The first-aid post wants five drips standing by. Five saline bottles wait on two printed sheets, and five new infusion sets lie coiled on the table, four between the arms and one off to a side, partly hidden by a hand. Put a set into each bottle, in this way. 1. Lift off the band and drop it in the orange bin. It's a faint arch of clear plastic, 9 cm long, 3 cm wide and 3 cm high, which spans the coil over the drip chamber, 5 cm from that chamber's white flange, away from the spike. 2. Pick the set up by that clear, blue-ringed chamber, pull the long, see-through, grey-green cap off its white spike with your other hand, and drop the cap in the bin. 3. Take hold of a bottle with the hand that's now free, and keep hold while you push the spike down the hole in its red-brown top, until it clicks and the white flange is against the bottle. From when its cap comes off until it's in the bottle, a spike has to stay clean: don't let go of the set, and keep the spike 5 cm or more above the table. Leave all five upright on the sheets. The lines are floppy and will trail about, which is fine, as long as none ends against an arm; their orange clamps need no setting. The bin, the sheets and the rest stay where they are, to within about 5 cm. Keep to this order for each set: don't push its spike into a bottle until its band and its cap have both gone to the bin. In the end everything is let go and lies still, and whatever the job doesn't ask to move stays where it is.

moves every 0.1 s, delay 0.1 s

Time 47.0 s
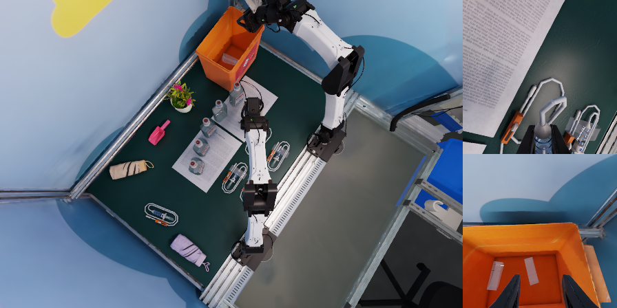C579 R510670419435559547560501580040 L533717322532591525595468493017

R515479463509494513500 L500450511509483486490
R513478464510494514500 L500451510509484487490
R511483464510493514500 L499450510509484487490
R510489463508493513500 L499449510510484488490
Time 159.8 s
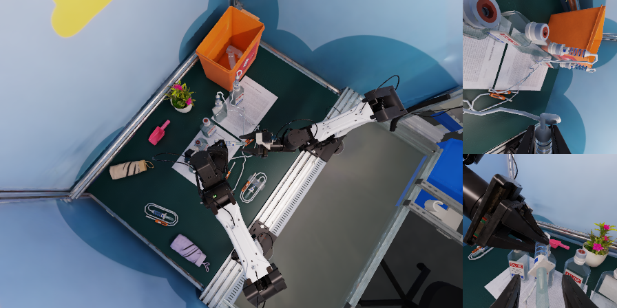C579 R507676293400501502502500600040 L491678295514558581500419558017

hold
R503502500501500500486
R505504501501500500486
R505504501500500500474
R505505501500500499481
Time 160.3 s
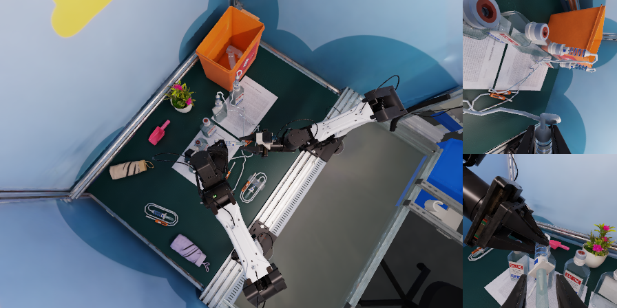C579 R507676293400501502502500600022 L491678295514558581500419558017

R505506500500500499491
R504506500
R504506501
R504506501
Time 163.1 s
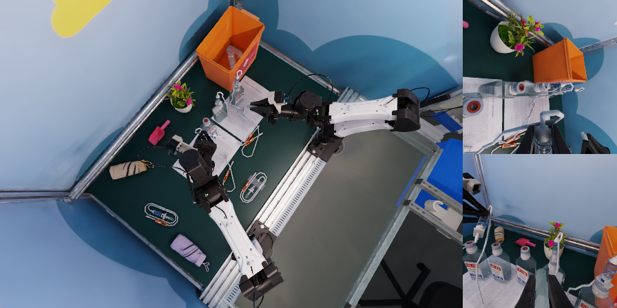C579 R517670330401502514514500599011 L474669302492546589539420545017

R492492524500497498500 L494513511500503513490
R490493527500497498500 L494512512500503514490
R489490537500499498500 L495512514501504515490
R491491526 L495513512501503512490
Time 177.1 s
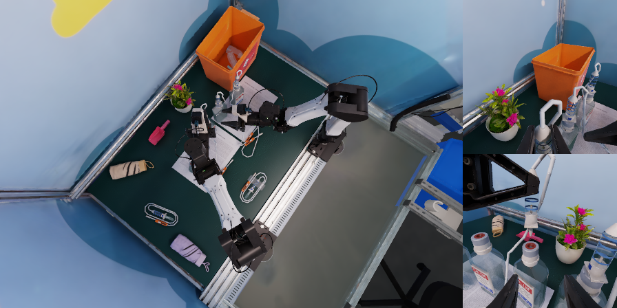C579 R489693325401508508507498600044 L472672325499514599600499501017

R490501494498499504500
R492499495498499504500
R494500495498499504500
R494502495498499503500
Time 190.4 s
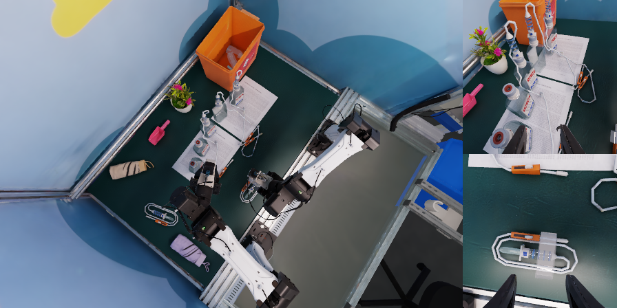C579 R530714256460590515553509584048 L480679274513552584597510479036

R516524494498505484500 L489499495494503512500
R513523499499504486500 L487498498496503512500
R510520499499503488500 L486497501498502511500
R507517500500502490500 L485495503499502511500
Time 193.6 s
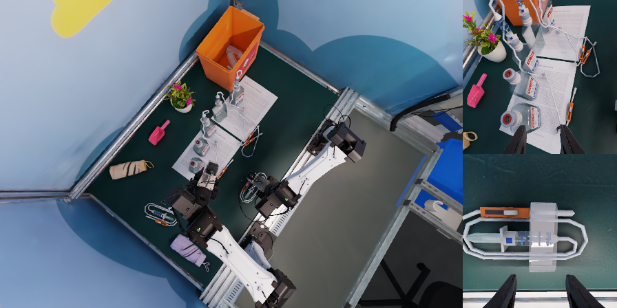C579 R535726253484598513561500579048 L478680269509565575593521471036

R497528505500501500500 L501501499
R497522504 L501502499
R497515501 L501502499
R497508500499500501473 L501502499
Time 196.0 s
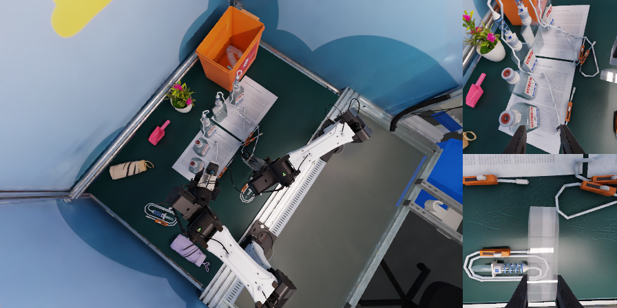C579 R527711274479596518563500578023 L478681269509566575593520471036

R495470533505497506500
R493467540505498507500
R495470533504498506500
R495469532504498506500 L505503499498500500492
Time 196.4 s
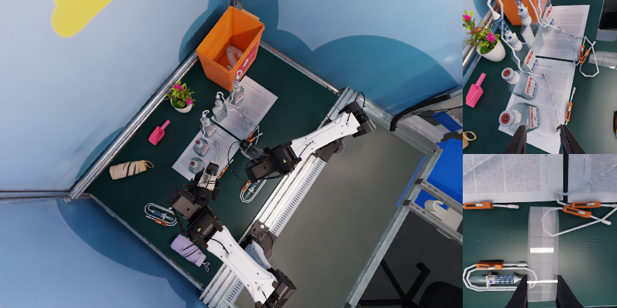C579 R524706284475595520563500578023 L478681269509566575593520471036

R495469533505497506500 L510507498495501501492
R493466538505498507500 L514510497493501502500
R494468530504498507500 L511509498494501502500
R493466529504498508500 L515515496491501502500
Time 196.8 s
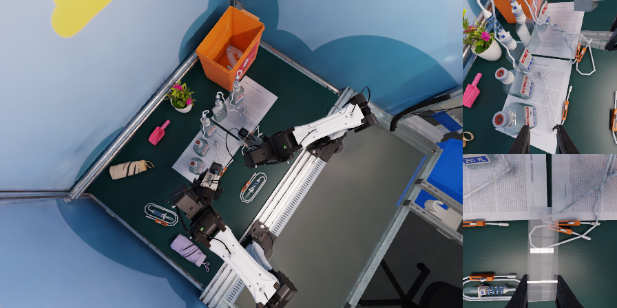C579 R522701294473593524563499578023 L481682269510568573593520468029

R491464530504497509500 L520520494488501503500
R489460537504498510500 L527524493485502504500
R490462529504498510500 L519518493488500504500
R489461528504497510500 L516518493487499505500
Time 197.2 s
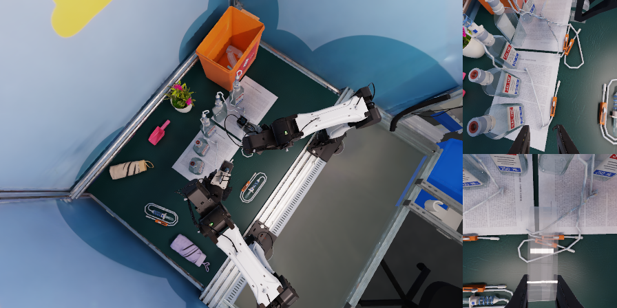C579 R520695306470592527563498578023 L491688267512576564590519461029

R489461529504497510500 L517521493486499505500
R488459536504498510500 L524525492484500505500
R491463528504498510500 L516520492487499504500
R490461526504497510500 L515519492487498505500
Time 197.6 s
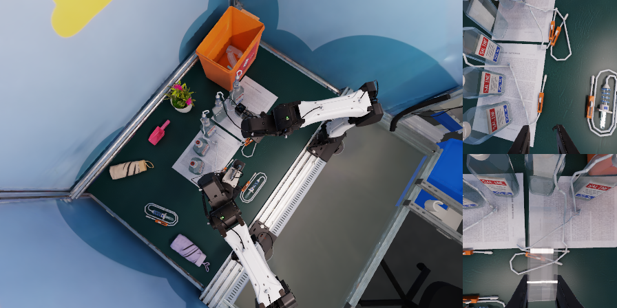C579 R518691315468590529563497578022 L498693266511583555588517456029

R489461528504497510500 L517519492486499506500
R486457535504498512500 L524523492484500506500
R489463528503498510500 L516519492487499505500
R489465525503497510500 L514521492487498505500
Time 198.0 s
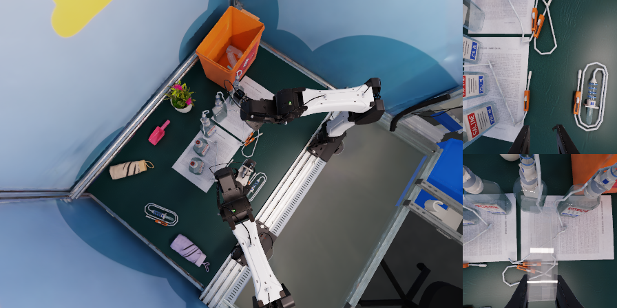C579 R515684326465588532563496578022 L506698265509589544586516451029

R487463526503496511500 L516524492485498505500
R485461533504497512500 L523528492483500506500
R486465525503497511500 L516523493486499505500
R484467523503497511500 L514522492486498506500
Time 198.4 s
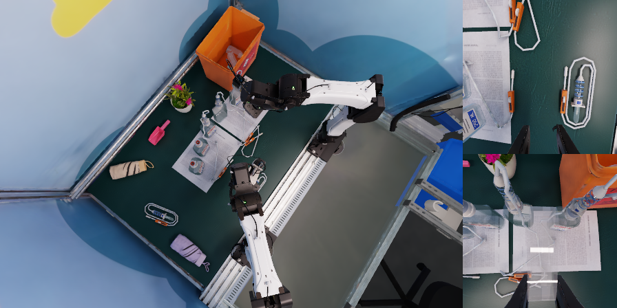C579 R513678336461585535563497578022 L514704263506594533583513446029

R483468525503496510500 L516522492485498506500
R481467533504497510500 L522526491483499507500
R483472526503497509500 L515520493487499505500
R483472524503497509500 L512518494488498506500
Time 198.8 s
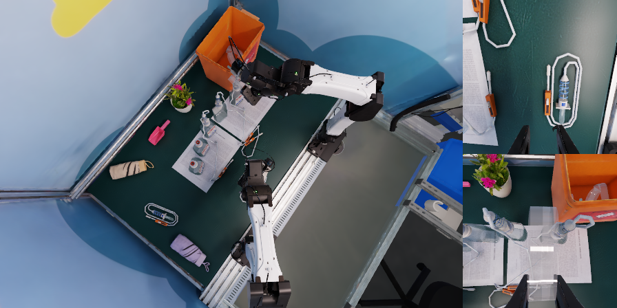C579 R511672346457582538563497578022 L521711261503598519581508442029

R482472526503496510500 L513519495487499507500
R481468534504497511500 L519524495485500507500
R484472526504497510500 L514517498488500506500
R483472525504496510500 L505518500490499506500
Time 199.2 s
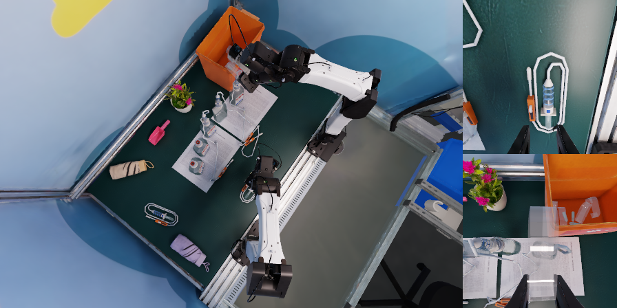C579 R508668357454579539563498578022 L528718259500600505580504440029

R481471527504496510500 L500521502490500507500
R479469536505497511500 L500530502487502507500
R483473528505497510500 L500523503489502506500
R484476526505496510500 L499511506495501505500
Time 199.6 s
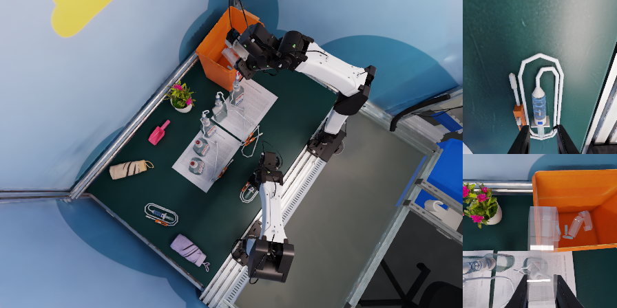C579 R505664367451576541562498578022 L529726257496600492579498439029

R482475528505496511500 L499500508500500504500
R479471537506497512500 L499498507501500503500
R482474530505497511500 L499498506
R482481529505497511500 L498499505
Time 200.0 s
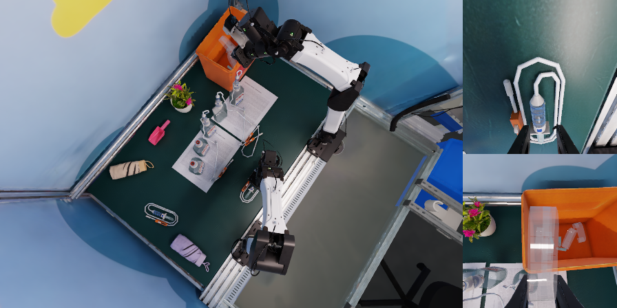C579 R502662378448573544562498578022 L529728257494599490579498439029

R481486529505496511500 L499499504
R479487535506496512500
R481485530506497511500 L499501499
R482484524506497511500 L499501498
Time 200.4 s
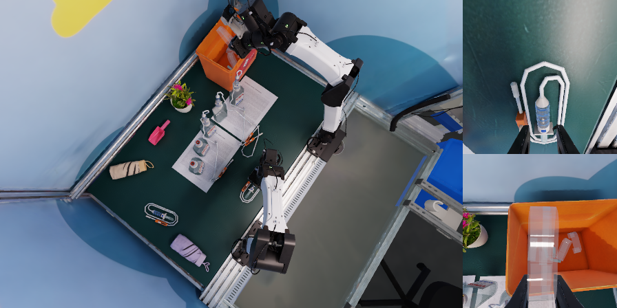C579 R500665389446571545562498578022 L529727259492599491579500439029

R482481518506496511500 L499500498
R482480517507497512500
R484481518506497511500
R485483515506498510500
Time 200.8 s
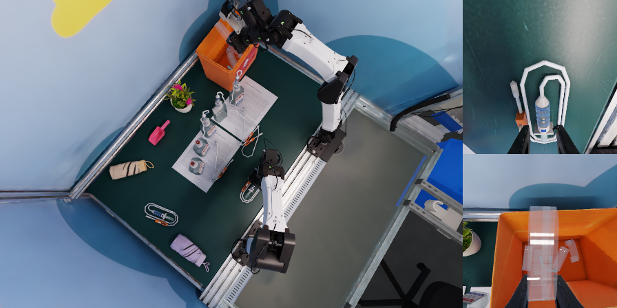C579 R497666395443568546561499579022 L529728259492599490579500439029

R486485512505498509500
R487484510505498509500
R488483509504498509500
R489484510504498508500
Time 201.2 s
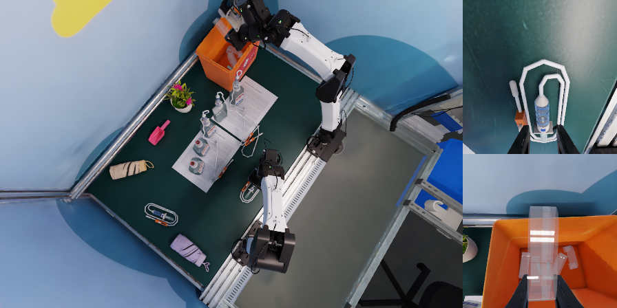C579 R496667399441566547561499579022 L529728259492599490579500439029

R489487510504498507500
R489485508504498507500
R489481504504498508500
R490477502504498508500
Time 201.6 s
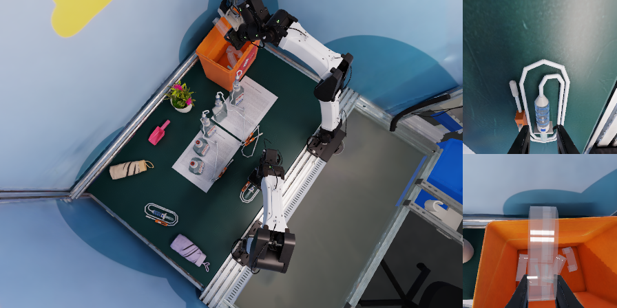C579 R495669401441566547561499579022 L529728259492599490579500439029

R491475501504498508500
R491476501504498508500
R492479501504498507500
R493483501503499506500
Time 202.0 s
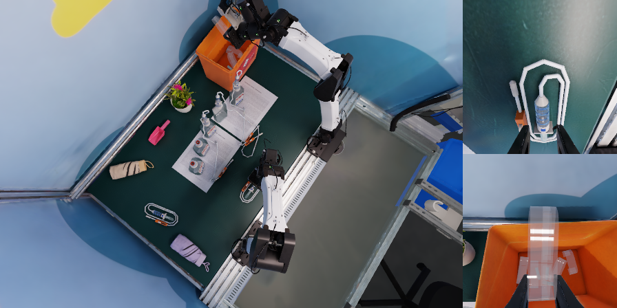C579 R494667401439564547561499580022 L529728259492599490579500439029

R496487500502499504500
R497490500502499503500
R499495500
hold
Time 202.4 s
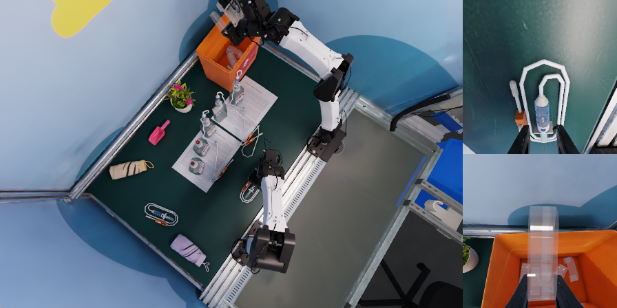C579 R493664402436560548560500580022 L529728259492599490579500439029

hold
hold
R501501499
hold
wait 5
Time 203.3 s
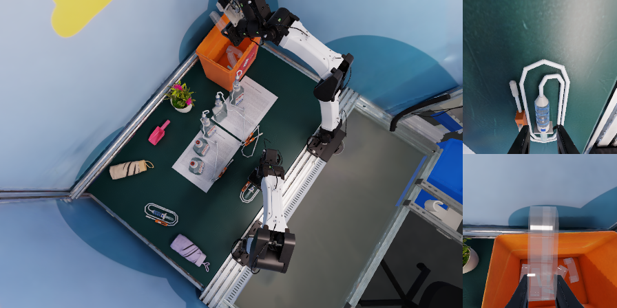C579 R493664402436560548559500580022 L529728259492599490579500439029

hold
R501498499
R501498499
R501498499
R501496499
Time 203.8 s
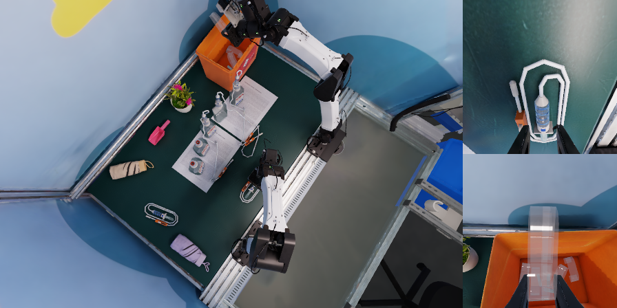C579 R493665402436561547559500580022 L529728259492599490579500439029

R501496500
R501495499
R501495499
R501496500500500501519 L499508500
R500497500500500501519 L499516501500498500500
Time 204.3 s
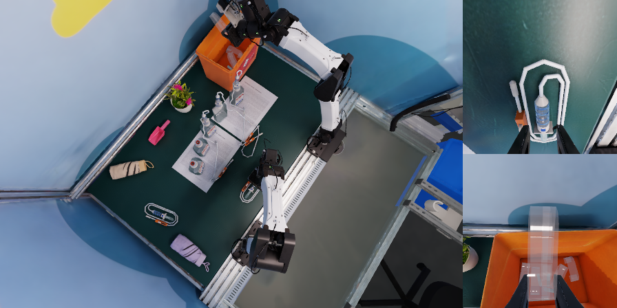C579 R493664402436560547559500580026 L529728259492599490579500439029

R500498500500500500510 L499522501
L499526499500497500500
L498524497500497500500
L498521498
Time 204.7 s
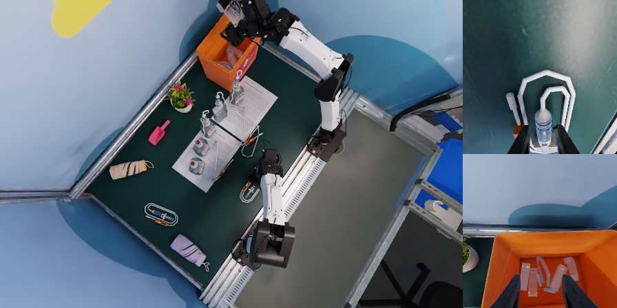C579 R493664402436560548559500580040 L529733259492599489579500439029

L499514499
L499509499
L498506498
R500504500 L498506496
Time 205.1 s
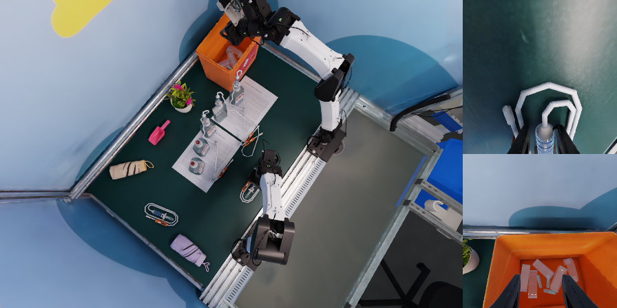C579 R493663402435559548559500580040 L529736260492599490580500440029

R500505500 L498506496
R500504500 L498504496500499500494
R500504500 L498504496500499500494
R499504501 L498504496
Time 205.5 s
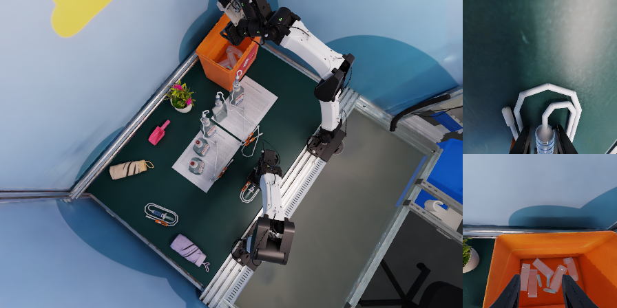C579 R493663402436560548559500580040 L529736260492599490580500440025

R499503501 L499504496
R499503500 L499504496
R499503501 L499504496
R499503501 L499504496499499500477
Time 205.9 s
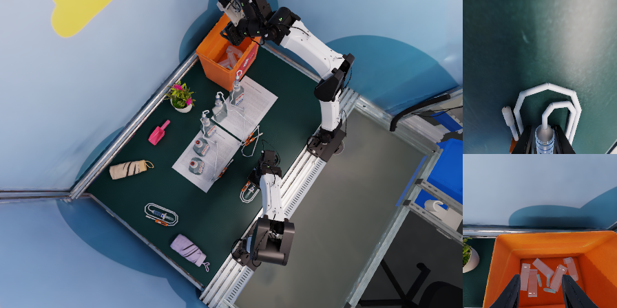C579 R493663402436560548559500580040 L529736260493599491580500440023

R499503501 L499504496499499500477
R499503501 L498504497499500501483
R499503501 L498504496499500501483
R499503501 L498504496499500500483
R499504501 L499496497501497498490
R500504500 L499488497502494496490
R500504500 L499473497505488492490
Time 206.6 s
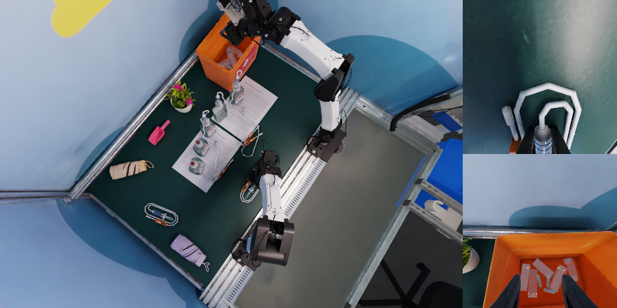C579 R493663402436560548559500580040 L529736259493599491581500442017

R500503500 L501458499508484489490
R500503500 L504460500508487490490
R500503500 L504461500507486488490
R500503500 L502463502506484487490
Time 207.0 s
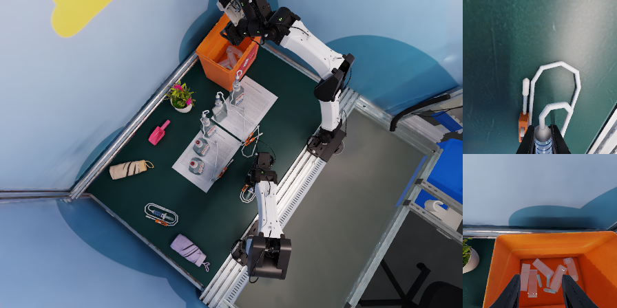C579 R493663402436560548559500580040 L527728259501600498589499454017

R500503500 L497461505507480485490
R500503500 L495458510509479485490
R500502500 L494460513510479484490
L493463514509479484490
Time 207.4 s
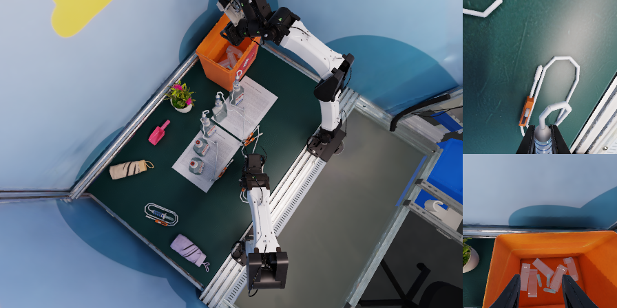C579 R493663402436560548559500580040 L523720260511599504596490473017

L492466514509478484490
L491466515510478484490
R502499489500499502500 L491465516511478484490
R504497477501497504500 L490464518511478485490
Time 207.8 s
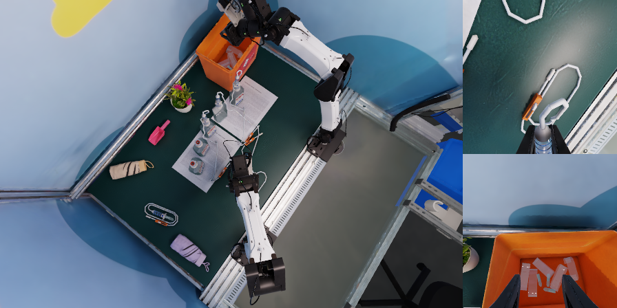C579 R493664402436560547559500580040 L517715262522597514598479497017

R507490463502495507500 L492465518511481486490
R507464455506493513500 L494466518511484488490
R504445450508492518500 L496468516511486489490
R500444463508493518500 L499471514510490492490
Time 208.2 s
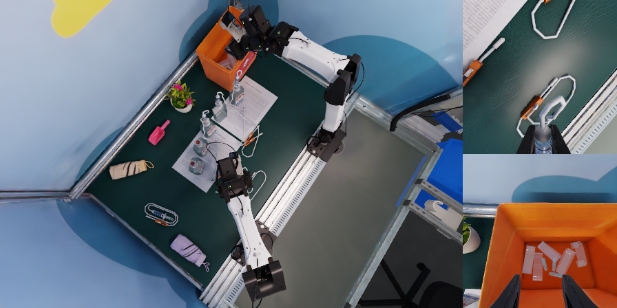C579 R497674392437565543556500583040 L512711264528593523593468517017

R501454465506494516500 L497471515510490492490
R502466463505494514500 L495469516511490492490
R505474454503493513500 L492468518512488492490
R503470462503494513500 L495470517511491494490
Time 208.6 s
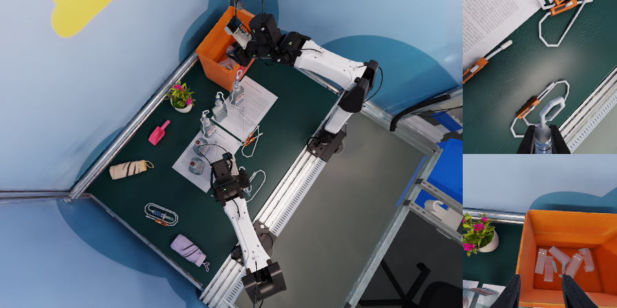C579 R498667381429557541550501586040 L510708265531591529587461529017

R504464463504494515500 L495469517512490494490
R505464462504494515500 L493468518512489493490
R507469454504493514500 L490466519513487493490
R504469463503494513500 L493468518512491495490
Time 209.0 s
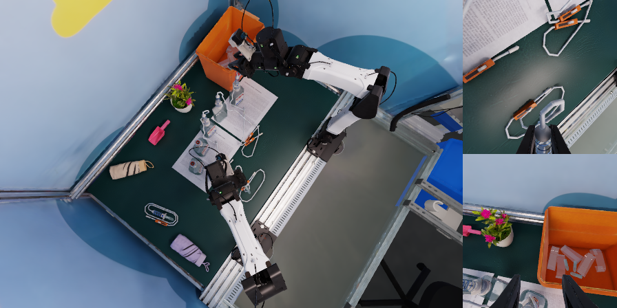C579 R500666369423552536544502590040 L507706267533588535580455539017

R505470464503495514500 L494468518512491495490
R506474463503495514500 L493466518513490494490
R509478455503494514500 L489465519513487493490
R507474464502495513500 L492466518513490495490
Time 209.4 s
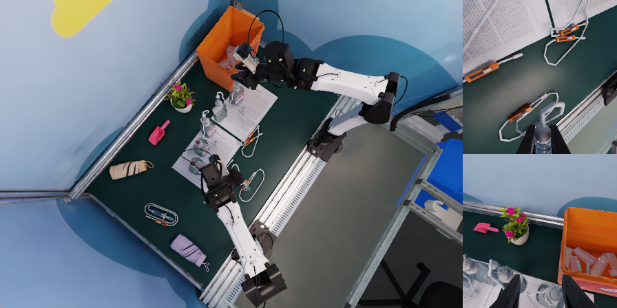C579 R502665356417546531536503593040 L504703268533585541572449548017

R507473467502496514500 L492466518513491495490
R508475467503496515500 L492465518513490495490
R510482458503495514500 L489464518513488495490
R508480467502496513500 L491465517513491496490
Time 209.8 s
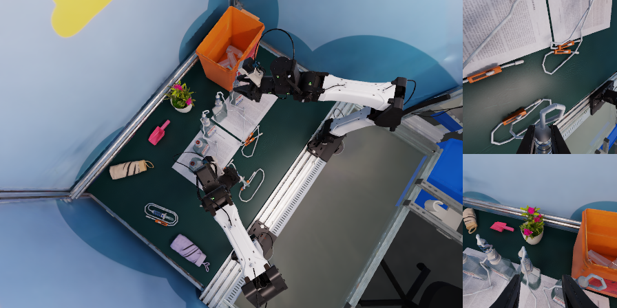C579 R504665344412540525529504596040 L501701270532582548562443555017

R507478469502497514500 L491464518513490496490
R508480468501497515500 L490463518513489496490
R510485460501496514500 L488462518514488495490
R508482469501497513500 L491464517513491497490
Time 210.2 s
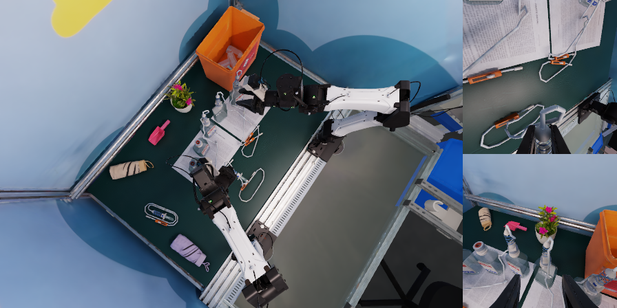C579 R506667332408534519522503598040 L498698272530579554550439561017

R508481472501497514500 L490463517513490497490
R508483470501497515500 L490463517513490496490
R511489462501496515500 L487461517514488496490
R508484470500497513500 L490463516513491497490
